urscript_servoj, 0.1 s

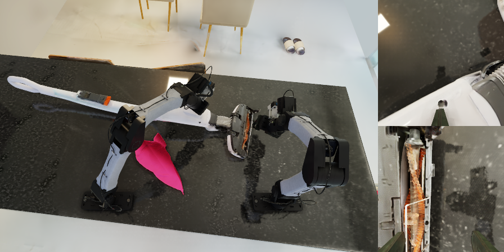R joints -2 86 48 -31 -17 15, 318 -313 73, 36 27 -89, -18 -92 -35, 70. L joints -43 130 114 -44 0 0, 407 -38 111, 36 -34 -87, -69 -73 0, 0. Camera -198 28 989, 50 -1 -87, 0 -100 1
servoj([-0.0400, 1.4956, 0.8419, -0.5482, -0.2937, 0.2610]) # right
rq_move(62) # right
servoj([-0.7574, 2.2668, 1.9874, -0.7734, -0.0041, -0.0017]) # left
rq_move(255) # left

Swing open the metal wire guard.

servoj([-0.0528, 1.5184, 0.8431, -0.5870, -0.1464, 0.2580]) # right
rq_move(63) # right
servoj([-0.7573, 2.2982, 1.9642, -0.7957, -0.0041, 0.0073]) # left
